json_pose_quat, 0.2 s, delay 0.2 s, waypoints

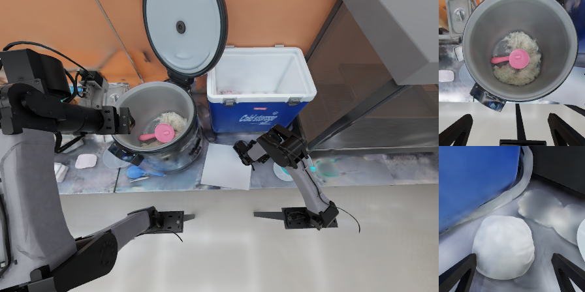R 374 -211 40, 56 -66 -50, -75 -66 3, 91. L 278 358 494, 47 2 -88, 2 -100 -1, 92. Camera 30 67 882, 40 -2 -92, -3 -100 1
{"right": {"position": [0.374, -0.211, 0.040], "rotation": [0.217, 0.792, -0.350, 0.450], "gripper": 0.091}, "left": {"position": [0.278, 0.358, 0.494], "rotation": [0.008, -0.970, -0.006, -0.244], "gripper": 0.092}}

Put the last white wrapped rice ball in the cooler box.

{"right": {"position": [0.408, -0.228, 0.023], "rotation": [0.200, 0.795, -0.348, 0.454], "gripper": 0.086}, "left": {"position": [0.278, 0.357, 0.494]}}
